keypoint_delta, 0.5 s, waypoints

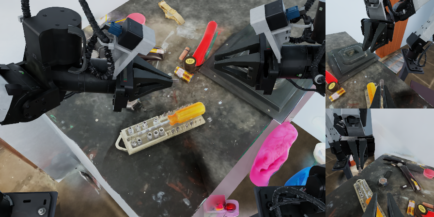R 112 366 311, -97 17 15, 16 2 99, 15. L 10 375 272, 97 22 8, 9 -5 -99, 4. Camera 569, 1 87 50, 100 -2 0

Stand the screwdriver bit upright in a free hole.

R559477503519557515523560505 L530496484472568522468568513
